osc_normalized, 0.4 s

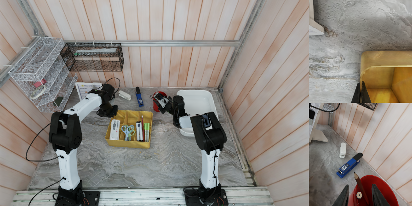R 513 -81 143, 74 66 -16, 66 -65 36, 36. L 439 199 73, 19 -3 -98, -9 -100 1, 3. Camera -124 -59 878, 64 -1 -77, -1 -100 0

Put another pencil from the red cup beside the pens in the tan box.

[0.012, -0.001, 0.007, 0.001, 0.054, 0.002, 1.00, 0.000, -0.002, 0.000, 0.000, 0.000, 0.000, 1.00]
